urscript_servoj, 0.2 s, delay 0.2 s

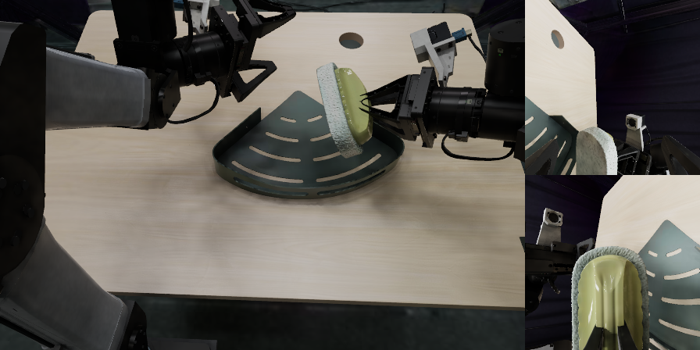R joints 35 98 46 29 -29 58, 326 22 134, 37 86 -35, 19 -43 -88, 12. L joints -5 93 44 31 51 -67, 398 143 176, 52 -83 -20, -2 -25 97, 95. Camera -47 131 555, 52 4 -85, 5 -100 -2
servoj([0.6151, 1.7140, 0.7994, 0.5014, -0.5108, 1.0047]) # right
rq_move(223) # right
servoj([-0.0923, 1.6280, 0.7610, 0.5449, 0.8920, -1.1647]) # left
rq_move(0) # left

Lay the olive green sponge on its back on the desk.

servoj([0.5872, 1.6944, 0.6453, 0.8840, -0.5023, 1.3009]) # right
rq_move(255) # right
servoj([-0.1415, 1.6675, 0.6173, 0.9215, 1.0641, -1.4116]) # left
